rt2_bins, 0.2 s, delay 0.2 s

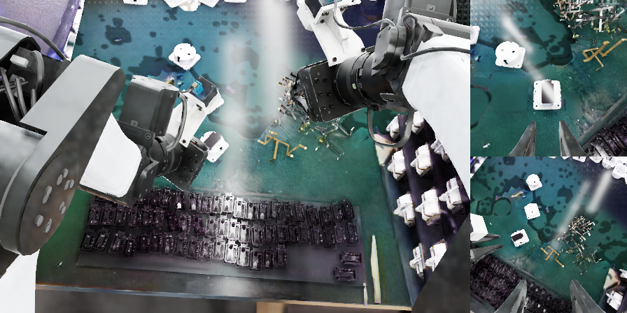R 367 -190 218, 51 22 -83, 39 -92 -1, 47. L 369 -43 62, 51 -50 -70, -67 -74 4, 26. Camera -1 8 699, 48 -16 -86, -8 -99 13

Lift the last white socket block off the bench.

0 128 128 128 128 128 128 131 129 127 125 128 128 128 185
